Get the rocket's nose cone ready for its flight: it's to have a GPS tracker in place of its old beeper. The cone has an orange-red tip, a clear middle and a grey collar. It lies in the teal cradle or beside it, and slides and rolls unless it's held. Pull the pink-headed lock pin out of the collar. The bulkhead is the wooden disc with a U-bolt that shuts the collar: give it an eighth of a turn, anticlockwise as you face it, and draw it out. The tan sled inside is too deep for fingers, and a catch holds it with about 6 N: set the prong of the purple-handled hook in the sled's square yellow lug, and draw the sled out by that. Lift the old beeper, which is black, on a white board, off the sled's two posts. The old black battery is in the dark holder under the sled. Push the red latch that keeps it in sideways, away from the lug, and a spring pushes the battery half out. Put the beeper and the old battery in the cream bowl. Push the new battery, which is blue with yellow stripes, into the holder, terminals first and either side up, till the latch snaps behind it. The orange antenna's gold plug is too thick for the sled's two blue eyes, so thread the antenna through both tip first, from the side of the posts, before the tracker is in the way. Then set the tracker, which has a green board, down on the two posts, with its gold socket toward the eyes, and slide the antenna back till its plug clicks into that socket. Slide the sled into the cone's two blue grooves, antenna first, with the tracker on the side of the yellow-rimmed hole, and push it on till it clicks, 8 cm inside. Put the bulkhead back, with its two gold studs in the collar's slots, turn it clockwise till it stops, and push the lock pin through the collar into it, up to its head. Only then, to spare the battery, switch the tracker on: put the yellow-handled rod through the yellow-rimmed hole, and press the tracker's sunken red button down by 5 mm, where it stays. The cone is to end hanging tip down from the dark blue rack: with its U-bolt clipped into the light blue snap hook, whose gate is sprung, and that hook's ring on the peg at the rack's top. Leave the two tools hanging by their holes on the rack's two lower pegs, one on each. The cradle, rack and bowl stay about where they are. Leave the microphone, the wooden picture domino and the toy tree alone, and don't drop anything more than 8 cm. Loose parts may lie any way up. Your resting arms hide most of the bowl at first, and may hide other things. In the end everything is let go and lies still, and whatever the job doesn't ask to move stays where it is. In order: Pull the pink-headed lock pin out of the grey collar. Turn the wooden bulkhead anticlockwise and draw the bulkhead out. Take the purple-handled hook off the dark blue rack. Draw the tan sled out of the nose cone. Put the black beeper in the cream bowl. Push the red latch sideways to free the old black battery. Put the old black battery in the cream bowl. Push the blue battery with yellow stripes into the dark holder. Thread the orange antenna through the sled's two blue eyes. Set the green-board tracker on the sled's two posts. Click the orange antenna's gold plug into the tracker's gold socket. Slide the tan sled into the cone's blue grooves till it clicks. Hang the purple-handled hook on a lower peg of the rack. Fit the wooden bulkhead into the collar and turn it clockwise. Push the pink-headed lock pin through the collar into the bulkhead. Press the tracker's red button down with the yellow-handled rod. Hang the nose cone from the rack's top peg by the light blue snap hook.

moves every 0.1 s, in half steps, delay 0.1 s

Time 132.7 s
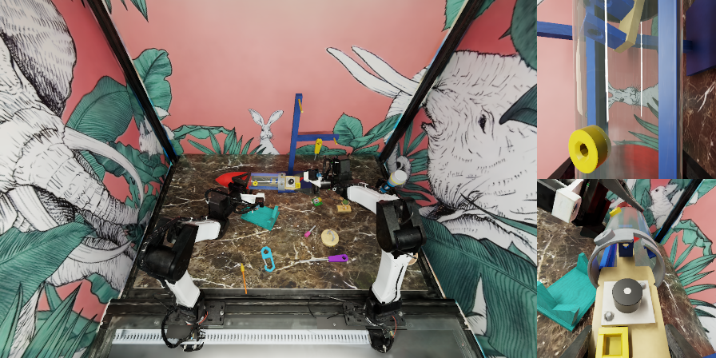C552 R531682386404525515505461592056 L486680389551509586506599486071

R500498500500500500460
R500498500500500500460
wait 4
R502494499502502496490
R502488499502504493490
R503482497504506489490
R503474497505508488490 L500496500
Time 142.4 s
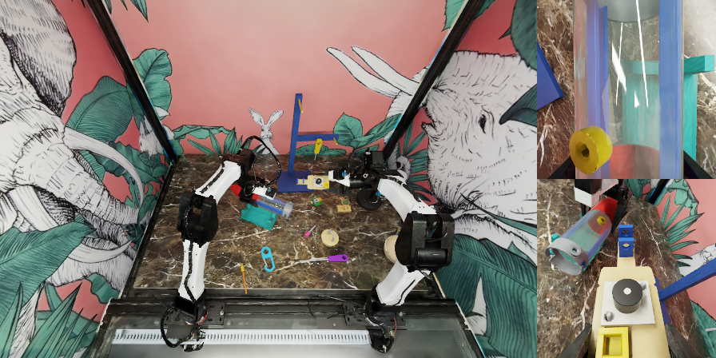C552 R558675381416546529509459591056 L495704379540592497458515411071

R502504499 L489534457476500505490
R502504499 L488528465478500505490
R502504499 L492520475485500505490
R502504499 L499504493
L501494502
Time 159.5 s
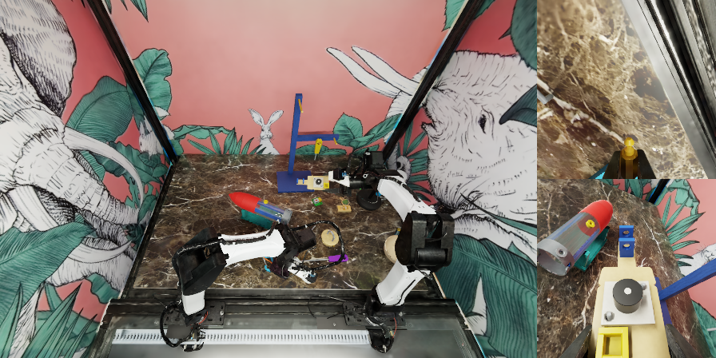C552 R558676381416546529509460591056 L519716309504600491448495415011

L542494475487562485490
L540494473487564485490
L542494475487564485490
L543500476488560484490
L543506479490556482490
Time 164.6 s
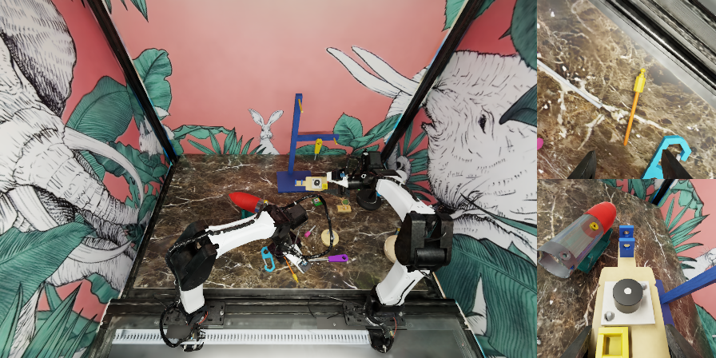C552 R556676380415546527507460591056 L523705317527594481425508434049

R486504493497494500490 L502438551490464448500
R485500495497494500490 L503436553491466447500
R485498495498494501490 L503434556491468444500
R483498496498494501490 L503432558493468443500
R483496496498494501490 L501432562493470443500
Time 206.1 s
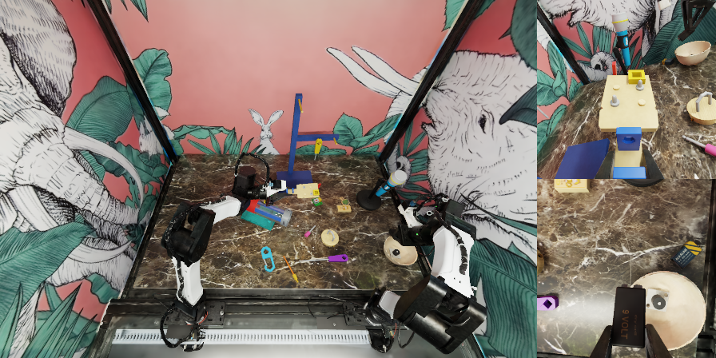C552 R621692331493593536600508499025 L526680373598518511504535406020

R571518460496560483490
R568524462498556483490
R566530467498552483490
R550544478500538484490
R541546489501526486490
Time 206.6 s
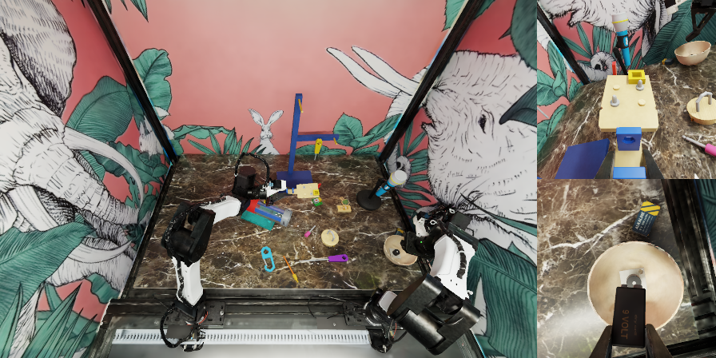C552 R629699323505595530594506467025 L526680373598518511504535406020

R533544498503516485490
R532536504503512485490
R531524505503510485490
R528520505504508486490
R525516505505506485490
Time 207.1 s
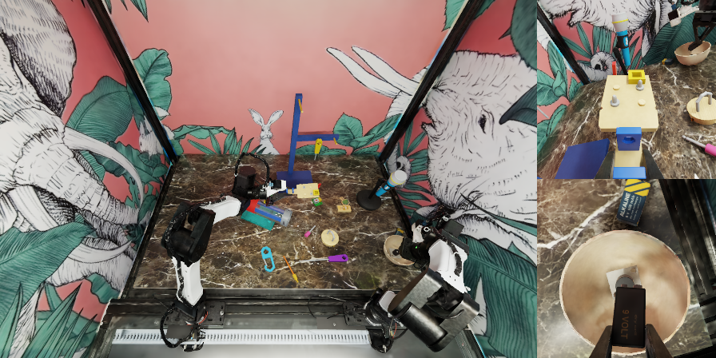C552 R631708322506596528592505461025 L526680373598518511504535406020

R521516503504504486490
R521514503502504487490
R521514503502504487490
R520514504502504487490
R518514503502504487490
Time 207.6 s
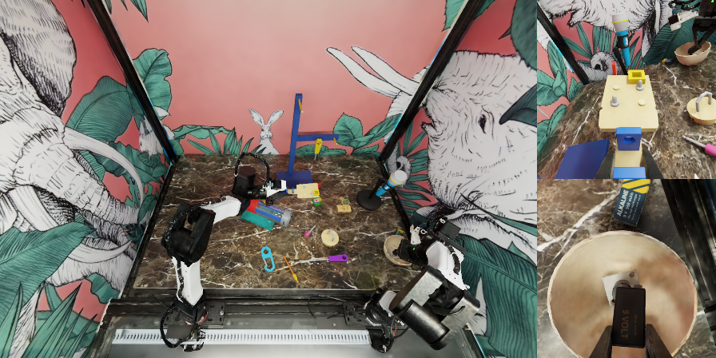C552 R631711322507595529592505461025 L526680373598518511504535406020

R518506503502504487490
R518504500502504487490
R517504498501504489490
R516502497501504489490
R514502498499504490490
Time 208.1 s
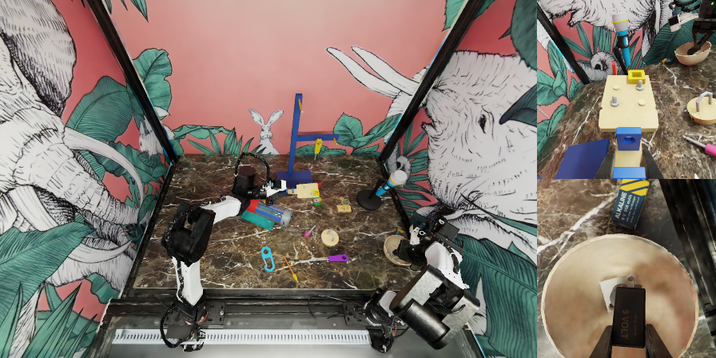C552 R632712323508595530592504461025 L526680373598518511504535406020

R513502497499504490490
R512502495501504492490
R510502494499504493490
R509502495498504494490
R506502495
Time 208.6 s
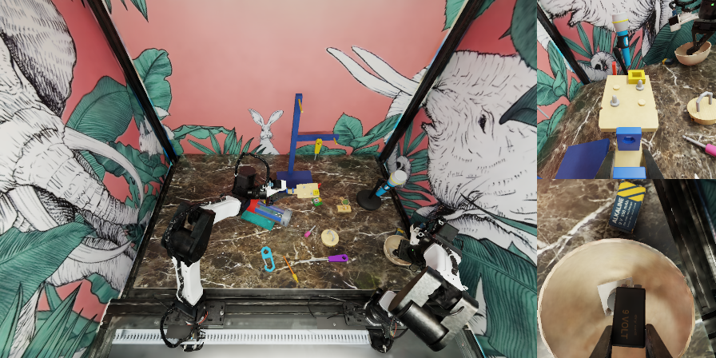C552 R633713323512594532592502460025 L526680373598518511504535406020

hold
hold
R496498501
R494498502
R494498502
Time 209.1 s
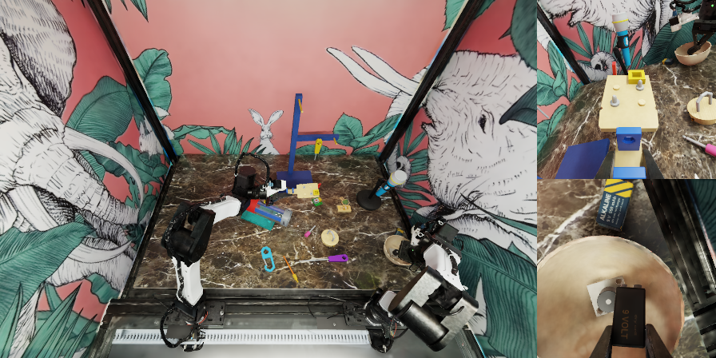C552 R634713322514595529591499459025 L526680373598518511504535406020

R494498502
R494498502
R496498501
R496498501
R496498501
R497498503
R497498503
R497498503
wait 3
R501498502500498500514
R501498502500500500514
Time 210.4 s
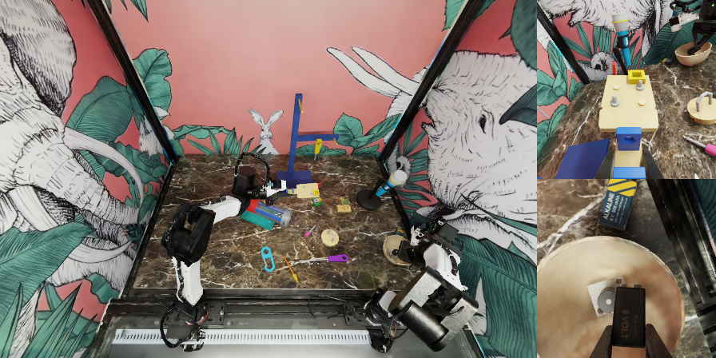C552 R633713322513595530591500459025 L526680373598518511504535406020

R501498502500500500513
R508496503
R510496505
R510496505
R508498503
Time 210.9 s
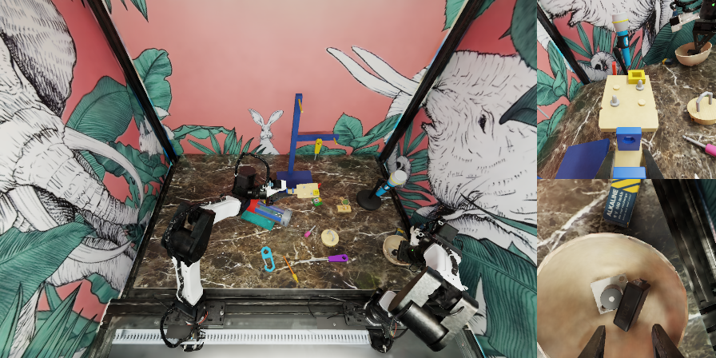C552 R633713322512595529591502459037 L526680373598518511504535406020

R507500502
R507500502
R507500502
R506500500
R504500499
hold
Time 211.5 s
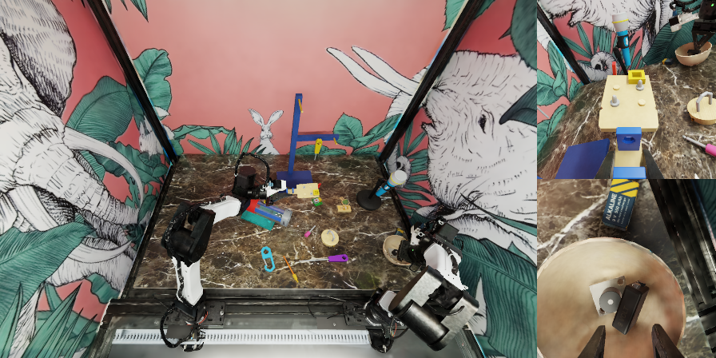C552 R633713323512595530591501459037 L526680373598518511504535406020

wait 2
R497460497
R493422495497500500500
R501414520487504503511
R501430538477508510511
R494474529471510515506
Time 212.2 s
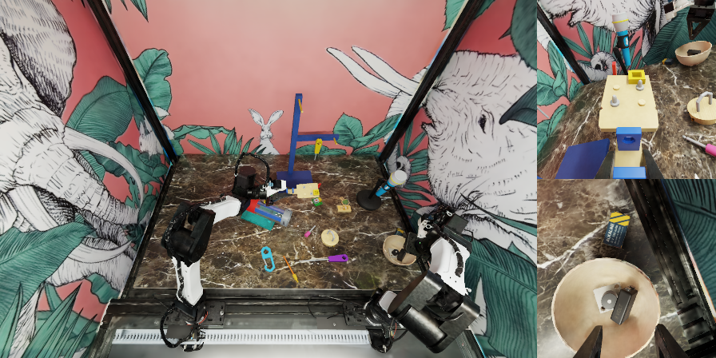C552 R636700327516594531592498460045 L526680373598518511504535406020

R497498527465518517500
R501498528463522516500
R507492539466520513500
R508504546468520512500
R506518537465522512500
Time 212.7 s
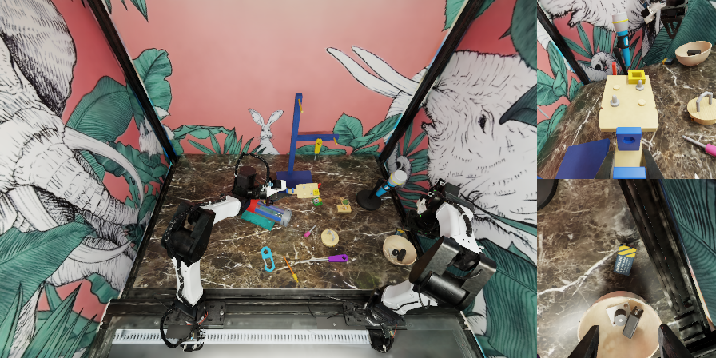C552 R639697341510598515590498456047 L526680373598518511504535406020

R502524527467520510500
R502532517471516509500
R498530504477514507500
R500528503481512506500
R497522500485510505500
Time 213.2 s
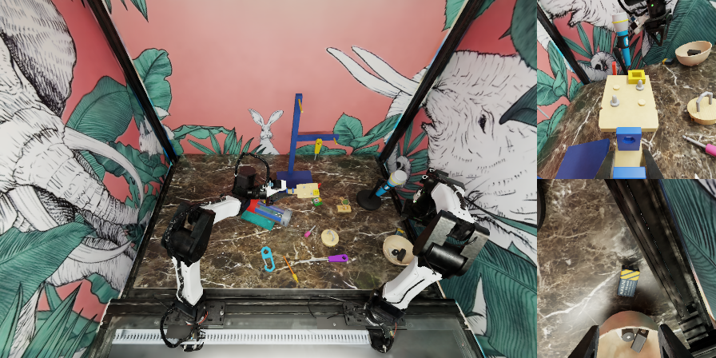C552 R642701351506600501586495450047 L526680373598518511504535406020

R495524491488508505500
R494524484490506504500
R494526484491504502500
R496532483491504502500
R494536481490504504500
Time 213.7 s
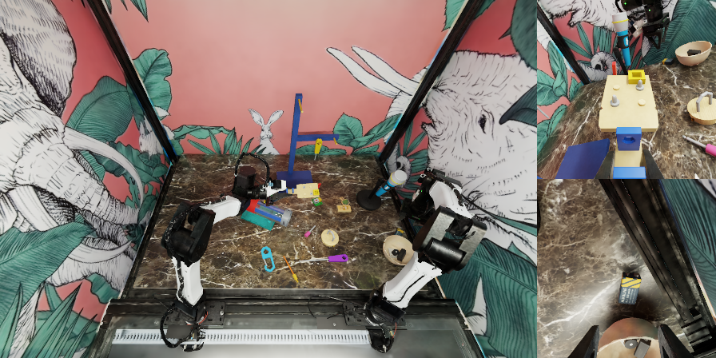C552 R643703352506600500585495448047 L527680373598518511504535406020

R496536480490504504500
R494536481490504504500
R493530480490504504500
R493526480490504504500
R494522481490504504500
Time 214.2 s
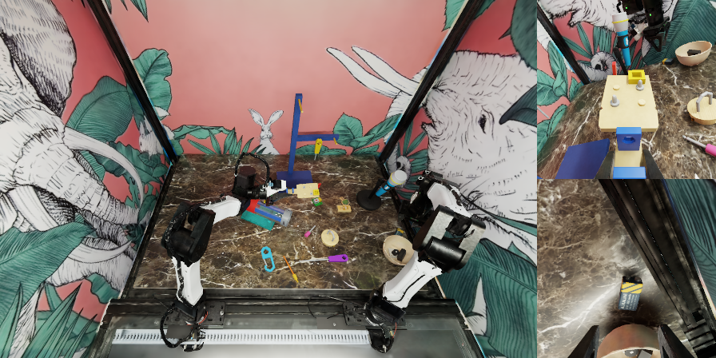C552 R643706352506600500585495448047 L527680373598518511504535406020

R493520480490504504500
R492520478490504504500
R490518479490504504500
R493516482493502504500
R495510488494502502500
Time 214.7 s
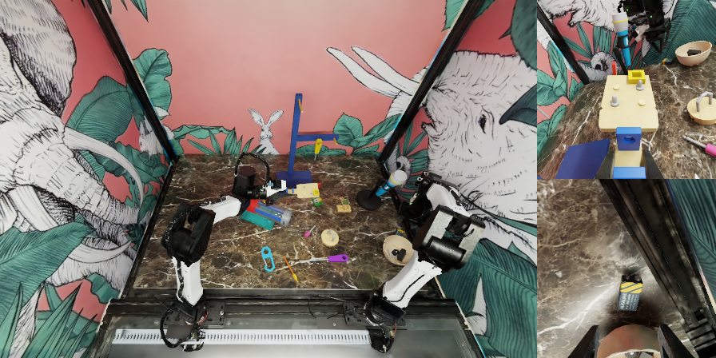C552 R642708351505600498585494447047 L527680373598518511504535406020

R495504491
R498500494
R499500496
hold
R500522494
R501544489
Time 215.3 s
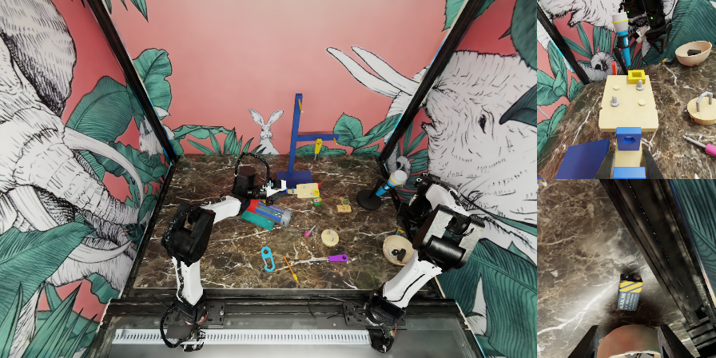C552 R642709350505600496584494446047 L527680373598518511504535406020

R502542493
R508538501
R513532510508498493500
R512530508506498495500
R512528508506498495500
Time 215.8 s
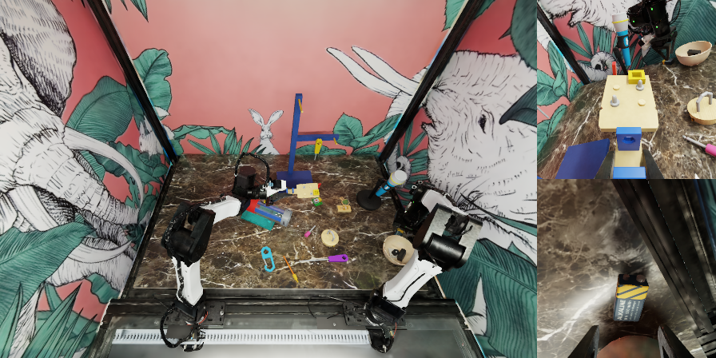C552 R640717347503600493584493446047 L527680373598518511504535406020

R513522512507498496500
R512520511506498498500
R511514509506498498500
R511514509506496498500
R509514508
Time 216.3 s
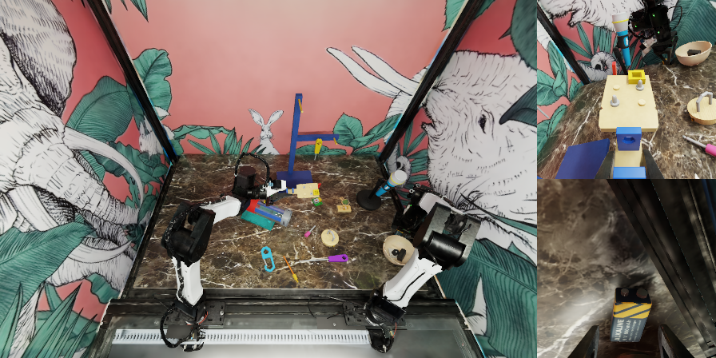C552 R641722347504600494584493446047 L527680373598518511504535406020

R508514509
R507514508504498499500
R507512508503500500500
R507508508
R505504509
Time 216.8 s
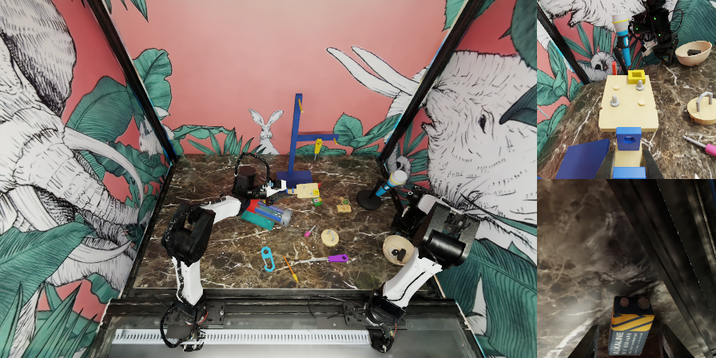C552 R641724347504600494584493446047 L527680373598518511504535406020

R505500509
R505500509
R505500509
R505500509
R505500509
R505500509
R505500509504500499460
R505500509504500499460
R505500509504500499472
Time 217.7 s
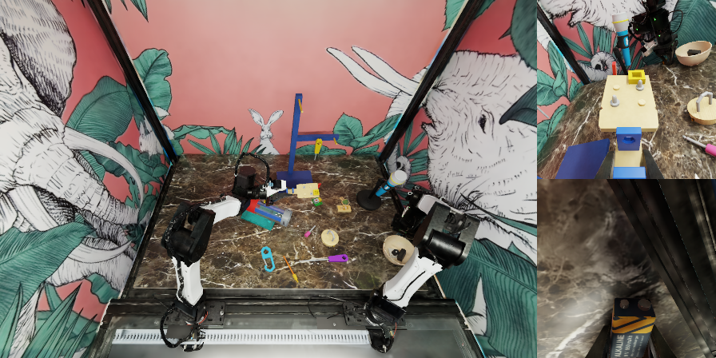C552 R641724347504600494584493446027 L527680373598518511504535406020

R502502506503500500476
R502502506503498500476
R502502506503500500476
R502502506
R502502506
R502502506
R501502504
R503502503
R503502503
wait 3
R492460512
R481420524
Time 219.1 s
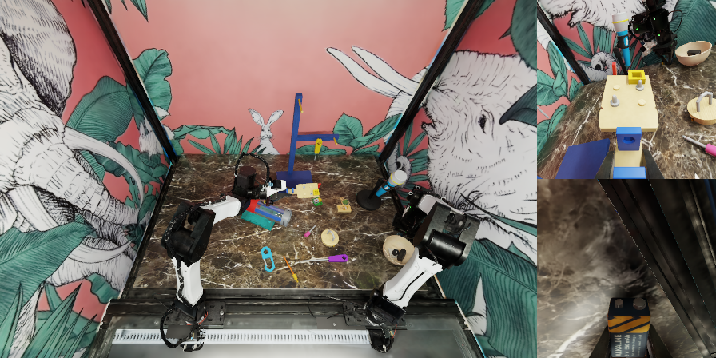C552 R642724347505600495584494446025 L527680373598518511504535406020

R472378508501502502490
R461352486
R451342447500504506490
R459374446497504505490
R456376440498504507490
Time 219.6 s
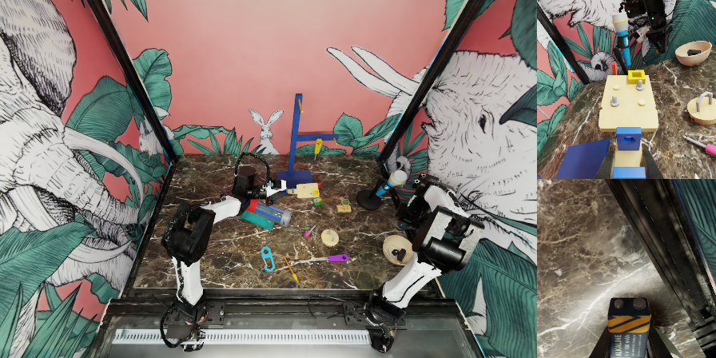C552 R640704349506600499583495445025 L527680373598518511504535406020

R435414443495502510490
R413434443497502508490
R403448446498502507490
R398484461499502508490
R408514476501506507490
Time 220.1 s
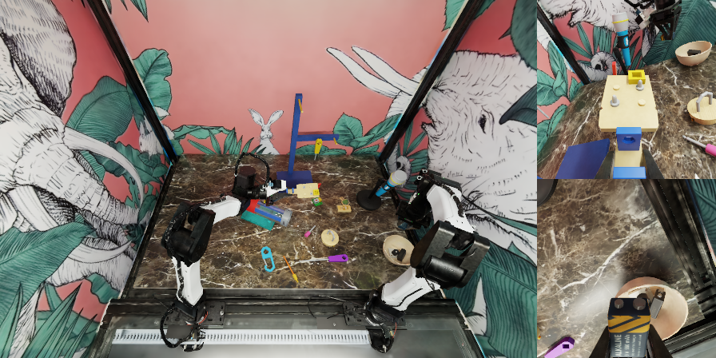C552 R629695343503600499584497445025 L527680373598518511504535406020

R414534487504508505490
R444520496507508502490
R451516505510508499490
R453520509510508499490
R440536504508506501490
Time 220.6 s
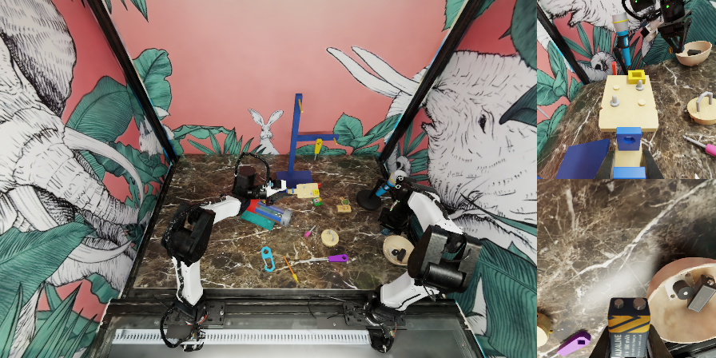C552 R616704341499600497583499444025 L527680373598518511504535406020

R448526500506504500490
R453528504506506500490
R458530507506508500490
R457538503504506502490
R462534499
